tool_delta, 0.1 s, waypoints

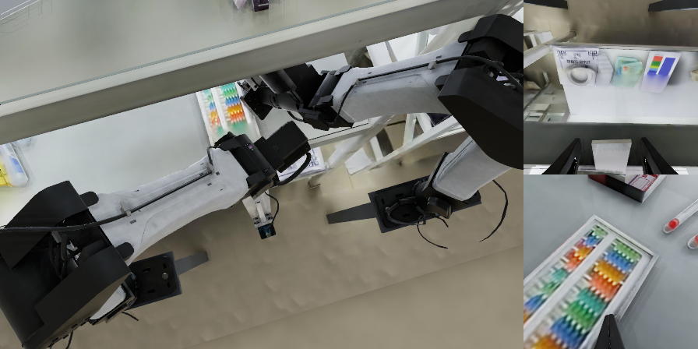R -40 650 304, -60 67 44, 59 0 81, 0. L -30 681 115, -6 99 15, -95 0 -32, 56. Camera 685, 0 98 17, 100 0 0

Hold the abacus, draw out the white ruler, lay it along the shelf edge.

R471501501499490500500 L500500500499500500458
